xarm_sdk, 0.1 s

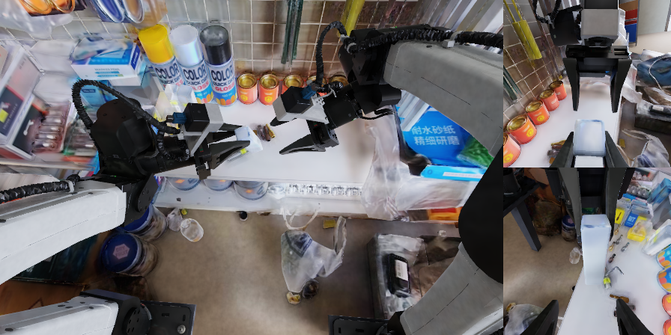R 332 -23 148, -16 82 -56, 93 31 19, 56. L 310 50 173, 38 -92 -11, -92 -36 -18, 24. Camera 56 0 549, 46 6 -89, 7 -100 -3
right.set_servo_cartesian([332.2, -23.2, 148.0, 160.7, -53.8, 124.3])
right.set_gripper_position(506)
left.set_servo_cartesian([310.3, 49.6, 172.9, -122.2, -77.6, -125.9])
left.set_gripper_position(220)

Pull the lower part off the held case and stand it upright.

right.set_servo_cartesian([328.0, -17.1, 154.7, 161.2, -56.4, 124.6])
right.set_gripper_position(495)
left.set_servo_cartesian([301.8, 49.1, 170.7, -121.3, -77.5, -128.7])
left.set_gripper_position(0)
